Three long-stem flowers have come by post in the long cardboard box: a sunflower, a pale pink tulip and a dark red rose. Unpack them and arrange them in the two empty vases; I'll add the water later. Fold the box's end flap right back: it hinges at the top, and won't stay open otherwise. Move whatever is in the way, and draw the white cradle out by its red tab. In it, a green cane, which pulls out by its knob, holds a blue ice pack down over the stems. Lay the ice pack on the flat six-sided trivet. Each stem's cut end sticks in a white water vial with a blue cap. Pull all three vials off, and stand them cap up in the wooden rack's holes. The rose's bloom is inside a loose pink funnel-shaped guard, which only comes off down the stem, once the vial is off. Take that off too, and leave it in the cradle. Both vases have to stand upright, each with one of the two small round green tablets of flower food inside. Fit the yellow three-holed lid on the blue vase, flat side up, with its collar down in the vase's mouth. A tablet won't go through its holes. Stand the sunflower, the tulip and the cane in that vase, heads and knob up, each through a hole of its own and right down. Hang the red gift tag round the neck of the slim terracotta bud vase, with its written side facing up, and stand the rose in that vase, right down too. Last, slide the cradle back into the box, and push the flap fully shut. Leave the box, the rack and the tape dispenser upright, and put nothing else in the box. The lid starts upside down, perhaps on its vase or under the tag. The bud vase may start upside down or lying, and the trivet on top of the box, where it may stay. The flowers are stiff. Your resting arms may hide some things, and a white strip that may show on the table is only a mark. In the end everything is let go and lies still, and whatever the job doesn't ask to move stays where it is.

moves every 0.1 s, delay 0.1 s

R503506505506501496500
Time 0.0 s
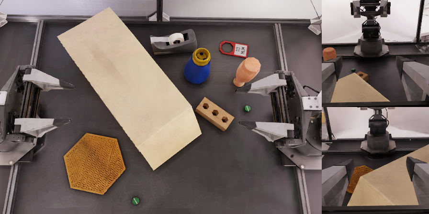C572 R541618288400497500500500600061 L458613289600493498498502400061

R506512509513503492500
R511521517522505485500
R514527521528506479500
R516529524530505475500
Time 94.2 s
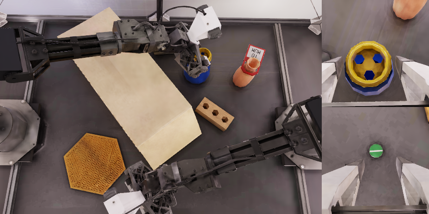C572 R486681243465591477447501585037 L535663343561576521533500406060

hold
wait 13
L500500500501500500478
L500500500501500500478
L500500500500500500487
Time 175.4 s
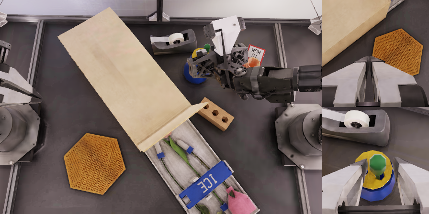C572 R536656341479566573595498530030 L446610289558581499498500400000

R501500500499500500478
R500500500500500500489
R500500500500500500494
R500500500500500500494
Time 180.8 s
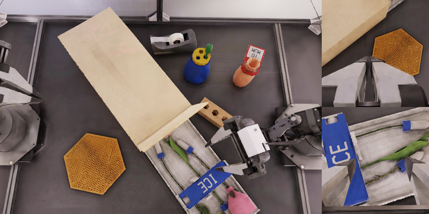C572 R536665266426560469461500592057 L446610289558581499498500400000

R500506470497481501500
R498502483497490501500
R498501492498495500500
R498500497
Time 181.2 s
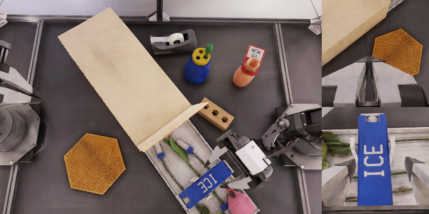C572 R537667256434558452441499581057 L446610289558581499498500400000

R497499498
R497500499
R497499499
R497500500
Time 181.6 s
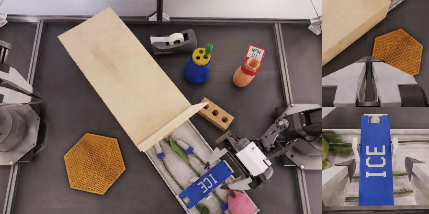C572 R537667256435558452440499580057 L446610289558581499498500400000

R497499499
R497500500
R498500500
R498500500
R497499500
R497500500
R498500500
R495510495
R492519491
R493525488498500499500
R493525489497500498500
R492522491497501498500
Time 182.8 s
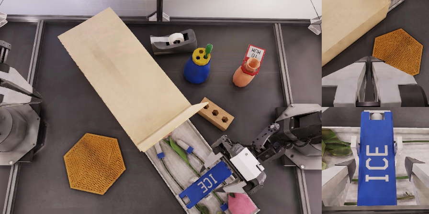C572 R535675253435559451439498579057 L446610289558581499498500400000

R491519493497502499500
R494512494497502499500
R496506497497502499500
R497501498
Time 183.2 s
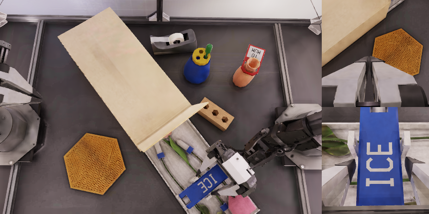C572 R533680252436559451439500580057 L446610289558581499498500400000

R499500498
R498498498
R498497499
R498497499
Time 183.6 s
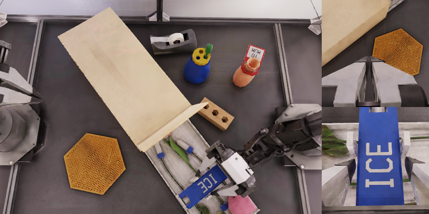C572 R533680252436559451440500580057 L446610289558581499498500400000

R498497499
R498497499
R497497499
R497497499
R497497499
R498497499
R498497499
R498498499
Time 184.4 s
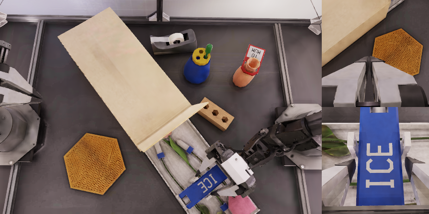C572 R533680252436559451439500579057 L446610289558581499498500400000

R498498499
R498498499
R499498499
R499498499
R499498499
R499498499
R499498499
R499498499
R499498499
R499498499
R499498499
R499498499499500501473
R499498499499500501473
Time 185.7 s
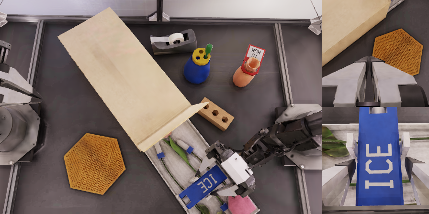C572 R532680252436559451440500580052 L446610289558581499498500400000

R499498499499501501484
R499498499499500501485
R499498499499500501485
hold
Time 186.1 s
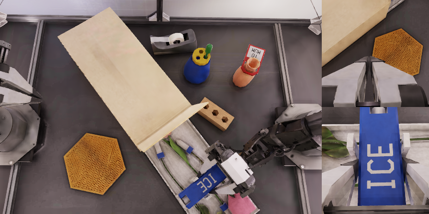C572 R532680252436559451440500580046 L446610289558581499498500400000

R500498498
R499498499
hold
hold
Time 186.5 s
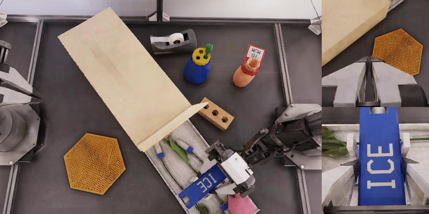C572 R532680252435559451440500580046 L446610289558581499498500400000

R500498499
R500498499
R500499499
hold
R500489499
R500479500
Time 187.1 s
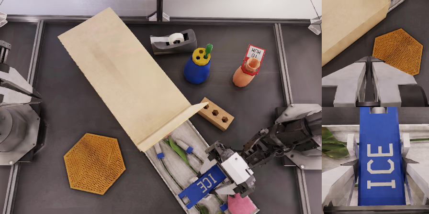C572 R532679252436559451440501580046 L446610289558581499498500400000

R499470500
R498467500
R499466500
R500467501501500504490
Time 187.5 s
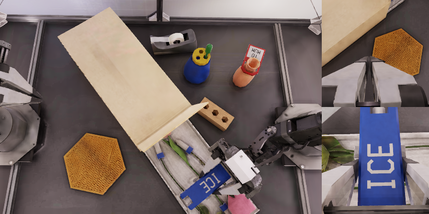C572 R533670252436558451440502580046 L446610289558581499498500400000

R500468501501500505490
R501468501500500504490
R511454504498502512490
R522440508497505520490
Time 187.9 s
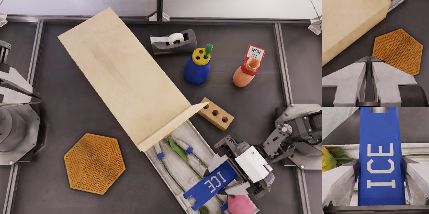C572 R534656252431553451441498581046 L446610289558581499498500400000

R531434511493507524490
R535437512491507524490
R534438514488507523490
R533438514487506522490
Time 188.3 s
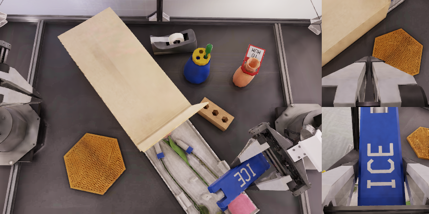C572 R545633256416527453449488585046 L446610289558581499498500400000

R519438517487509518490
R506438520487511514490
R473452522491515503490
R447465524494518495490
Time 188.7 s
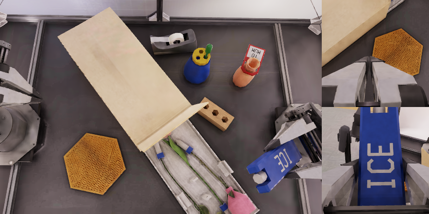C572 R551611261408501460460490591046 L446610289558581499498500400000

R429488522498518488490
R423501520499516486490
R422508517500514486490
R422509516500513488490
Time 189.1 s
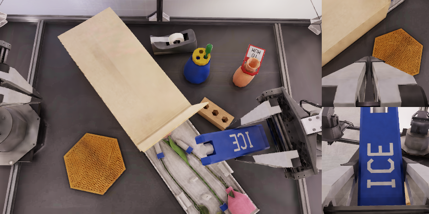C572 R526608269403515480479497598046 L446610289558581499498500400000

R422509516500511491490
R422507516499510493490
R423506517499510495490
R423505517498509497490
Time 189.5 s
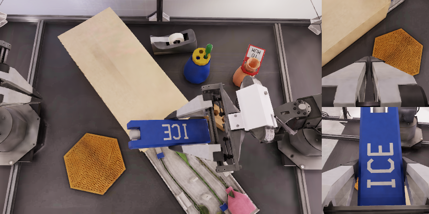C572 R499612275404525491490498600046 L446610289558581499498500400000

R423502512497508499490
R423500507497508500490
R425495494496508503490
R427490483494507505490
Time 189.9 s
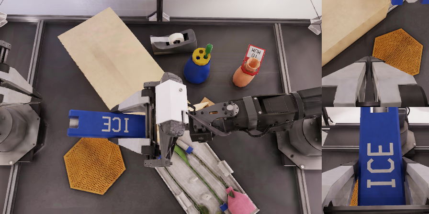C572 R476615278404527499499501600046 L446610289558581499498500400000

R432483467493505507490
R438478456492504508490
R445476447490505509490
R451475444489506510490
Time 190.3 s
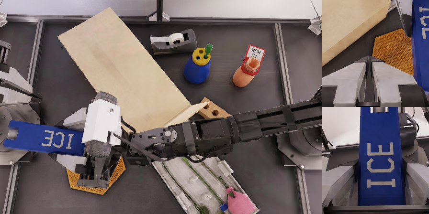C572 R449614266402521504507511599046 L446610289558581499498500400000

R459493448487509507490
R466512454486511503490
R486534478491512496490
R503548500495512491490
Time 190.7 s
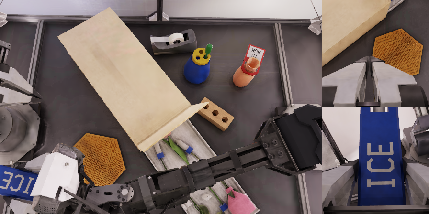C572 R437620250403521511516523596046 L446610289558581499498500400000

R514551516500511488490
R518557526503510485490
R521559527505509484490
R522557528504509485490
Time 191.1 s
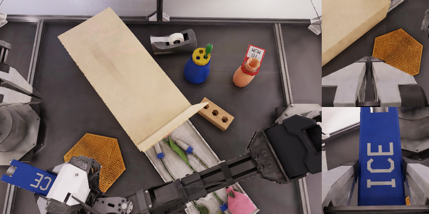C572 R442647253411540523533518593046 L446610289558581499498500400000

R522557529504510486490
R521558529504510486490
R519556527505509487490
R518553524504509489490
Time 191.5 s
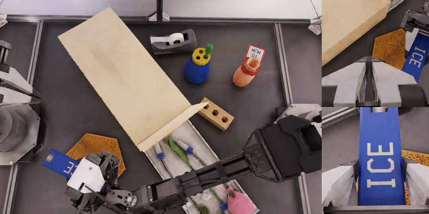C572 R450671261424555534544506589046 L446610289558581499498500400000

R512540518503507494490
R506531513502504497490
R501519508
R499512506
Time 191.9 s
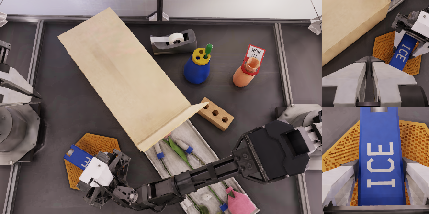C572 R454686264430560539549501587046 L446610289558581499498500400000

R499502506
R498495505
R498491505
R499492505
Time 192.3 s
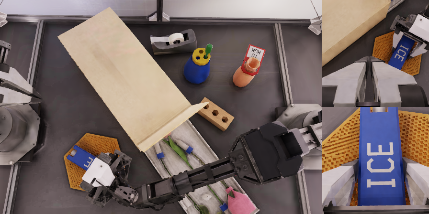C572 R454689264430560539549501587046 L446610289558581499498500400000

R498491505
R498491505
R499491505
R498490505
R498490505
R498489505
R498489505
R498489505
R498491505
R499491505501501502516
R498490505501501502516
R498490505501501502512
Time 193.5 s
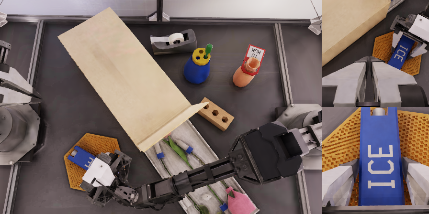C572 R454689264430559539549501587053 L446610289558581499498500400000

R498490504
R499490504
R499491504
R499491504
R499491504
R499491504
R499491504
R499491504
R499491504
R499491504
R499492504
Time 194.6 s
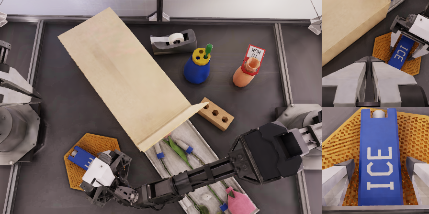C572 R453689265429559539549501587060 L446610289558581499498500400000

R499492504
R499492502
R499493501
R499494500
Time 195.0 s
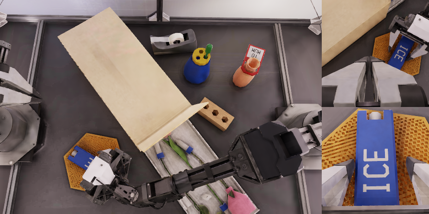C572 R453689266430558540550500587060 L446610289558581499498500400000

R499495499
R499496499
R500496499
R500496498
R499496499
R499497499
R499497499
R499497498
R499497499
R499497499
R499497499
R505480494
R511463490499499502500
R513457486
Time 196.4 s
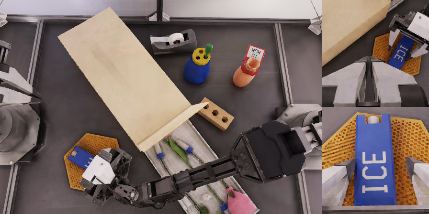C572 R454685266430558541551501586060 L446610289558581499498500400000

R514461484
R510480486
R506493491
R503507498
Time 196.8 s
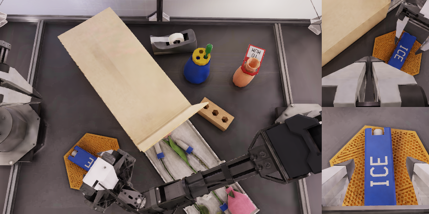C572 R457673263428557540550503586060 L446610289558581499498500400000

R502514502501500497500
R501512502
R501511502
R501510501
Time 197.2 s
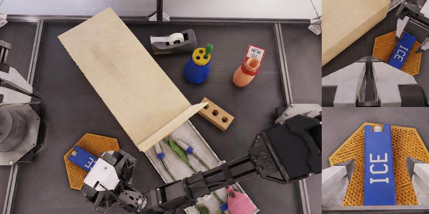C572 R458674263429558540550503586060 L446610289558581499498500400000

R501509500
R500509501
R500508501
R500508500
R500509500
R500508500
R500508500
R500508500
R500506500
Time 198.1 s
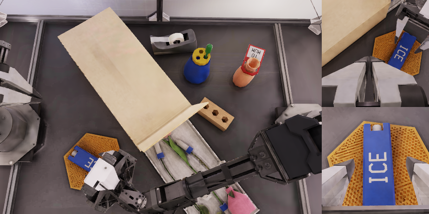C572 R458675263429558540550502586060 L446610289558581499498500400000

R500504500
hold
hold
hold
hold
